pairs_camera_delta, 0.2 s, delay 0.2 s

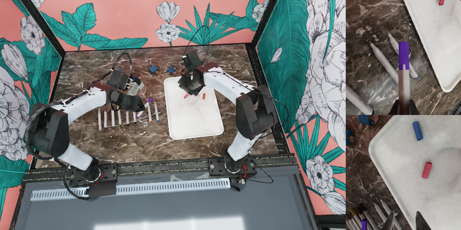R 55 -125 936, -27 12 95, 79 59 15, 25. L -144 -31 923, 55 26 79, 81 7 -59, 11. Camera 888, -2 -47 -88

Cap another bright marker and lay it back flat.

R: position x=+62 y=+6 z=+32 rotation rx=-9.7 ry=+5.6 rz=-14.2 grip=+1 | L: position x=-10 y=+4 z=+19 rotation rx=+2.4 ry=-15.1 rz=-6.2 grip=-11
